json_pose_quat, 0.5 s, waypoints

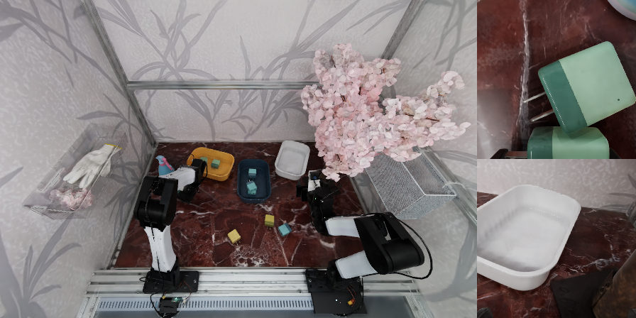R 378 -278 118, 95 -11 -28, -6 -98 20, 93. L 363 314 22, 12 42 -90, 95 -30 -1, 62. Camera -113 56 879, 64 0 -77, 0 -100 0
{"right": {"position": [0.378, -0.278, 0.118], "rotation": [0.097, 0.800, 0.036, 0.591], "gripper": 0.093}, "left": {"position": [0.363, 0.314, 0.022], "rotation": [0.136, -0.787, -0.575, -0.178], "gripper": 0.062}}

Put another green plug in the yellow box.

{"left": {"position": [0.420, 0.294, 0.116], "rotation": [0.223, -0.799, -0.395, -0.394], "gripper": 0.048}}
